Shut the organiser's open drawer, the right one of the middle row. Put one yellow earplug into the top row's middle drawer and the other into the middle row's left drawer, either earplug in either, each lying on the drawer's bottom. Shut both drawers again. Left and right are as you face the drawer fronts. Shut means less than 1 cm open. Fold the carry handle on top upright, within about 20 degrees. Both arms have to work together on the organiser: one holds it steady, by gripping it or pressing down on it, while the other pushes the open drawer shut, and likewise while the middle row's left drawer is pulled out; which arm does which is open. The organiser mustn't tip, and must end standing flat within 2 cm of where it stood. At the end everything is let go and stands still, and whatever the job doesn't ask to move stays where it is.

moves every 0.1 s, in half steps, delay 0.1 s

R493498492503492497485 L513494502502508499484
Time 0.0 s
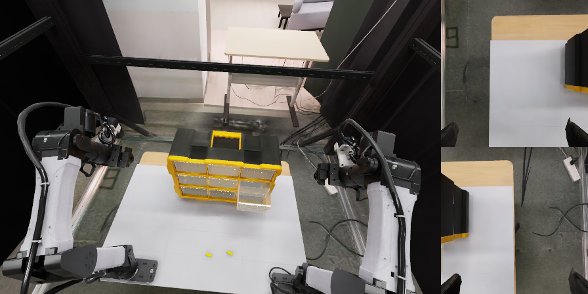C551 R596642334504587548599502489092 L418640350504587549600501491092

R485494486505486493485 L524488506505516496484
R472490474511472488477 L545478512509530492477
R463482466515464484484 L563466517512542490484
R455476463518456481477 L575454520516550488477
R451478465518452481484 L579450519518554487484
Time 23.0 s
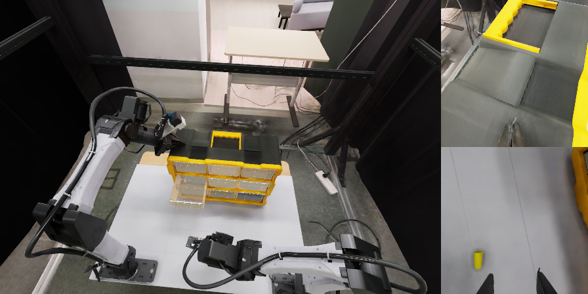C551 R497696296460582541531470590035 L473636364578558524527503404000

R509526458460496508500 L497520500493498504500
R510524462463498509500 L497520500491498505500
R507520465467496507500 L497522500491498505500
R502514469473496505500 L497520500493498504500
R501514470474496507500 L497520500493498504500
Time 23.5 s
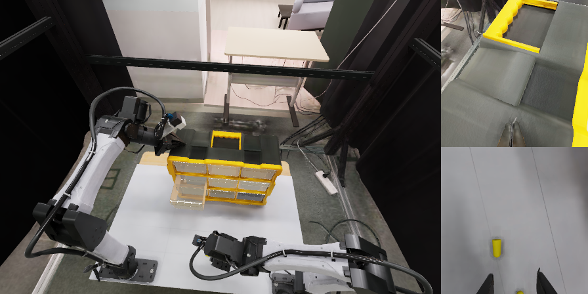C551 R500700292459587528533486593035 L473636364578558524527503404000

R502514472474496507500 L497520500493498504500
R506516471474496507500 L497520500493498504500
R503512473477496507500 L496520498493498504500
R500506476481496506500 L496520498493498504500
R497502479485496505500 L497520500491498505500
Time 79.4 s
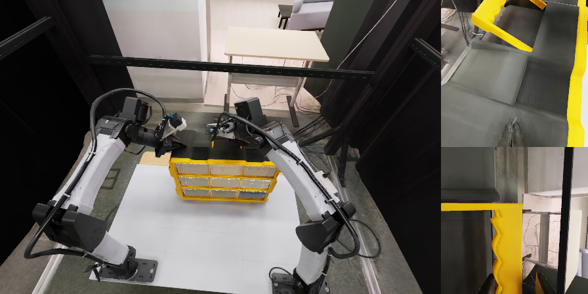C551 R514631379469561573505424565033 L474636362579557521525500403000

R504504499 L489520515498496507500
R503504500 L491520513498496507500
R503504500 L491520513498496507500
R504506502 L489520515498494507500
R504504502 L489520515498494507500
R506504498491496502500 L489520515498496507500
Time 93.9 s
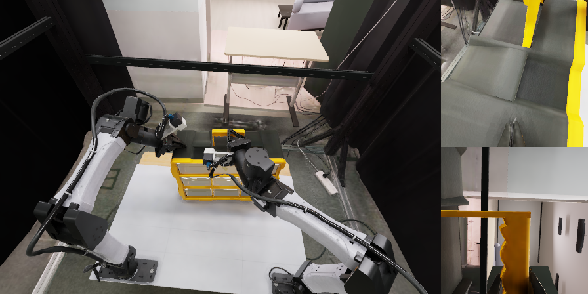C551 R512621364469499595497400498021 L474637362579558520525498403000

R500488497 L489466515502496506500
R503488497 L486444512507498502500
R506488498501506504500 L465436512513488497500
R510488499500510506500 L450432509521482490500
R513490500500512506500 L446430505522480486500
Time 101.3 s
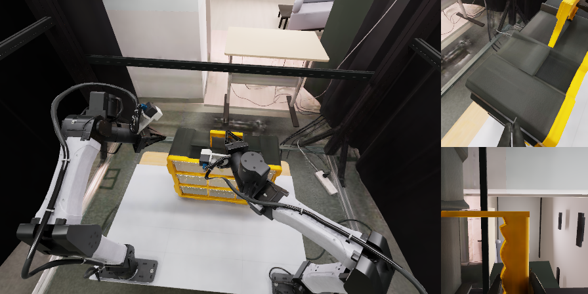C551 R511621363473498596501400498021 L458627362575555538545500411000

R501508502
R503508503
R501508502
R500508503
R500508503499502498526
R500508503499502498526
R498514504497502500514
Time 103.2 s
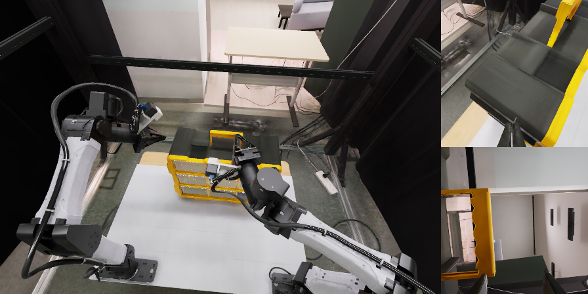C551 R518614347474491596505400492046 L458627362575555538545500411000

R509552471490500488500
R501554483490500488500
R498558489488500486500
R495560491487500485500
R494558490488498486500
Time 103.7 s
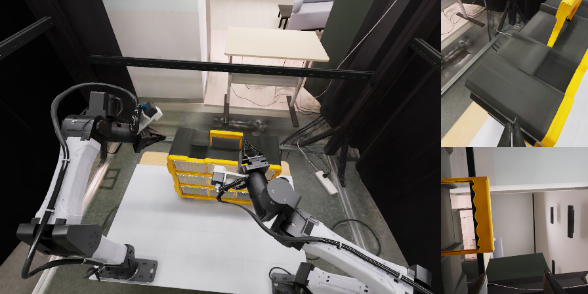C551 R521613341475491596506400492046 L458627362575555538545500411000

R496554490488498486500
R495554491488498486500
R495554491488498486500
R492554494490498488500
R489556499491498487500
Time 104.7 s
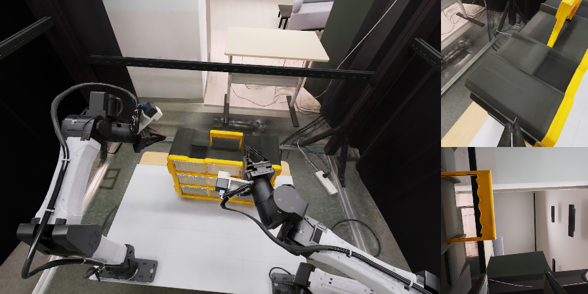C551 R523614338475492597505400493046 L458627362575555538545500411000

R484544506492496488500
R487532506493498492500
R490520504496498495500
R493508501
R497504500
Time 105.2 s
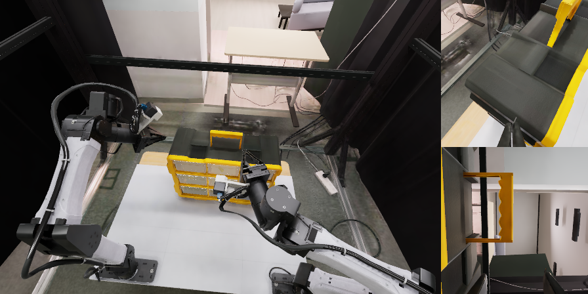C551 R522619339475497597500400497046 L458627362575555538545500411000

hold
hold
hold
hold
hold
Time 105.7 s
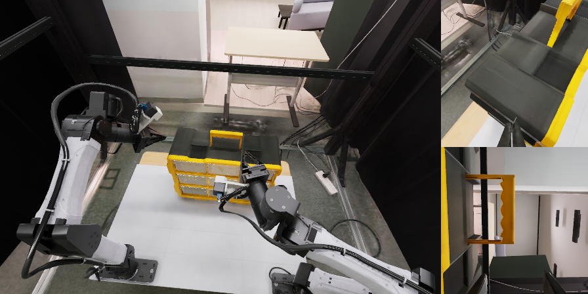C551 R522620338474497596500400497046 L458627362575555538545500411000

hold
hold
hold
hold
hold
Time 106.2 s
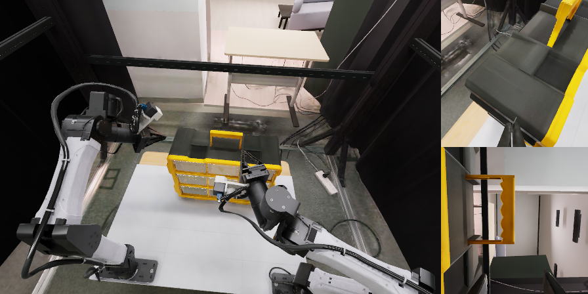C551 R522620338474497596500400497046 L458627362575555538545500411000

hold
hold
hold
hold
hold
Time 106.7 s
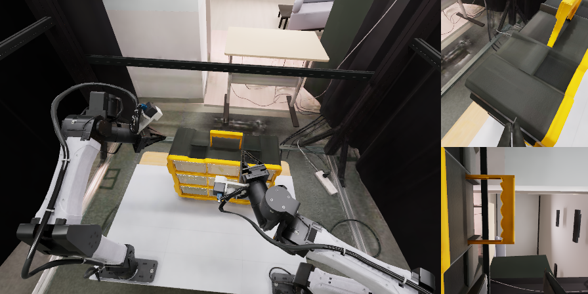C551 R522620338474497596500400497046 L458627362575555538545500411000

done
